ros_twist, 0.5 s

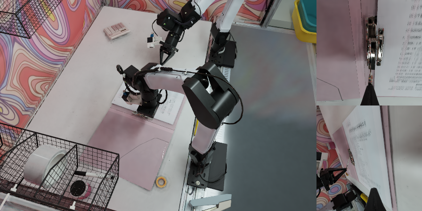R 249 -83 83, 24 72 -66, -23 -61 -76, 0. L 233 175 60, -2 0 -100, -13 -99 0, 0. Camera 101 560 810, 13 -49 -86, -97 -25 0

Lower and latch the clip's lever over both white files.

right_twist: {linear: {x: 0.000, y: 0.000, z: 0.000}, angular: {x: 0.00, y: 0.00, z: 0.00}}
right_gripper: {position: 0.000}
left_twist: {linear: {x: -0.006, y: 0.000, z: -0.036}, angular: {x: 0.00, y: 0.00, z: 0.00}}
left_gripper: {position: 0.000}
